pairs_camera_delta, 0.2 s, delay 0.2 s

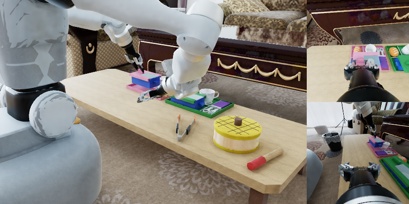R -27 -9 1292, -48 28 83, 82 -20 54, 100. L -71 -171 1603, 36 68 65, 71 26 -66, 40. Camera 733, 1 -93 -37

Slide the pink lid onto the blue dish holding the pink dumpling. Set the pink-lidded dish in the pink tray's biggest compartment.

R: position x=+0 y=+0 z=+0 grip=-1 | L: position x=-3 y=+31 z=+10 rotation rx=-0.5 ry=+0.2 rz=+1.0 grip=-40
